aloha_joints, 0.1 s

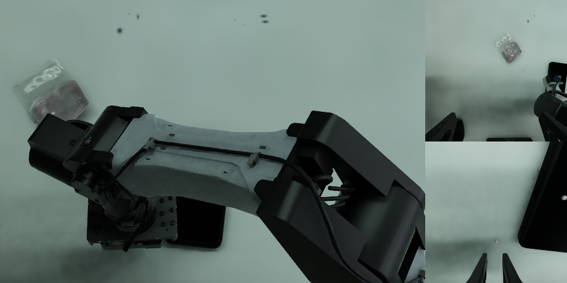R joints 58 117 85 -58 0 58, 198 93 34, -1 -1 -100, 0 -100 1, 19. L joints 13 76 97 -85 5 12, 267 273 306, 45 1 -89, -1 -100 -2, 95. Camera -83 17 823, 47 -3 -88, -6 -100 0
[0.220, 1.323, 1.695, -1.484, 0.092, 0.214, 1.00, 1.015, 2.048, 1.487, -1.019, -0.005, 1.018, 0.20]

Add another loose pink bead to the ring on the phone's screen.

[0.220, 1.323, 1.695, -1.484, 0.092, 0.214, 1.00, 1.002, 2.065, 1.495, -1.017, -0.008, 1.002, 0.21]
